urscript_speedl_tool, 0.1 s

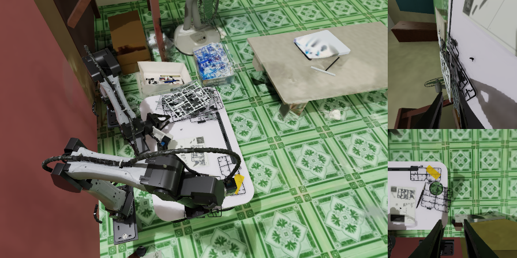R 36 729 207, 39 92 9, 23 -1 -97, 39. L -113 901 615, 75 30 59, -24 95 -18, 29. Camera 1223, 0 85 53, 100 0 0

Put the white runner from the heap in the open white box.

speedl(in_tool([0.000, 0.000, 0.000, 0.00, 0.00, 0.00]), a=5) # right
rq_move(147) # right
speedl(in_tool([0.000, 0.000, 0.000, 0.00, 0.00, 0.00]), a=5) # left
rq_move(178) # left
